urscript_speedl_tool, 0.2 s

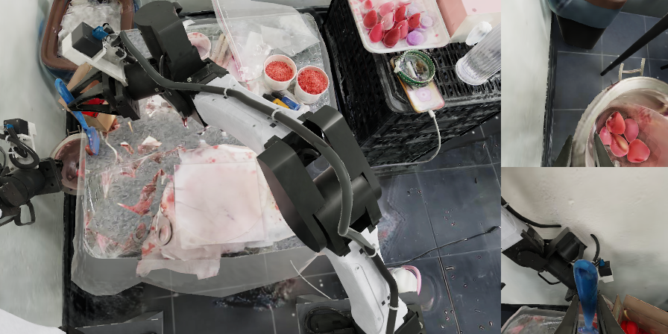R -247 516 261, -95 14 -27, -24 18 95, 15. L -376 734 218, 3 81 58, 98 -13 13, 18. Camera 682, 5 96 29, 100 -5 0

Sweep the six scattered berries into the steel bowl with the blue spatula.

speedl(in_tool([0.018, 0.007, 0.074, 0.00, 0.00, 0.00]), a=5) # right
rq_move(255) # right
speedl(in_tool([0.000, 0.000, 0.000, 0.00, 0.00, 0.00]), a=5) # left
rq_move(253) # left
